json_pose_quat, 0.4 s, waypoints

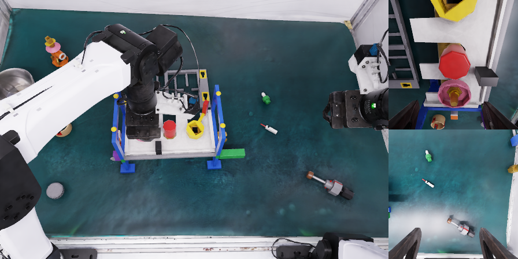R 271 -318 226, 40 0 -92, 0 -100 0, 76. L 295 95 137, 3 -1 -100, -100 -2 -3, 75. Camera -14 21 724, 44 -5 -90, -2 -100 5
{"right": {"position": [0.271, -0.318, 0.226], "rotation": [0.000, -0.979, 0.000, -0.205], "gripper": 0.076}, "left": {"position": [0.295, 0.095, 0.137], "rotation": [0.005, -0.715, 0.699, -0.016], "gripper": 0.075}}

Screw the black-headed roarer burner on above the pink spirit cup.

{"left": {"position": [0.293, 0.096, 0.137], "rotation": [0.003, -0.720, 0.694, -0.010], "gripper": 0.076}}
